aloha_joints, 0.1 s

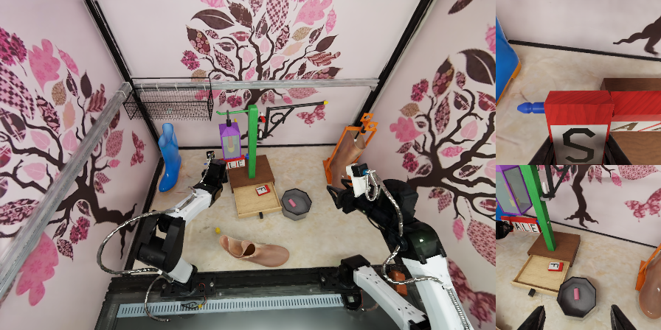R joints 12 38 63 -48 -9 -3, 217 -227 361, 85 35 -39, 38 -93 0, 54. L joints -20 90 56 0 -25 -17, 438 214 180, 85 14 -51, 17 -99 1, 42. Camera -137 84 911, 64 -3 -77, -4 -100 0
[-0.357, 1.574, 0.974, 0.000, -0.429, -0.304, 0.46, 0.217, 0.659, 1.099, -0.839, -0.158, -0.055, 0.60]

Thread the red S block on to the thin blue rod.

[-0.356, 1.574, 0.974, 0.011, -0.425, -0.302, 0.00, 0.217, 0.659, 1.099, -0.839, -0.158, -0.055, 0.60]
